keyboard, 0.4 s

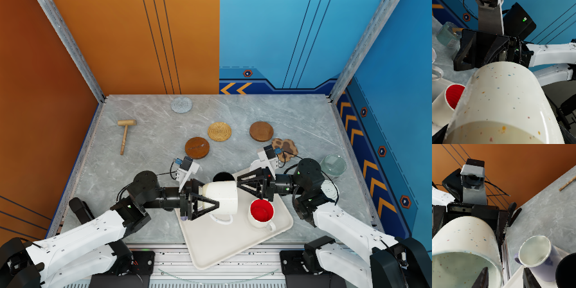R 71 630 281, -100 3 7, 8 62 78, 30. L -9 617 228, 100 6 2, 6 -73 -68, 88. Camera 847, 0 84 55, 100 0 0

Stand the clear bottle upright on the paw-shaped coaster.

R> d46 f7 w17 k4 e4 l9 L> a1 f8 s10 k3 q2 j10 x41
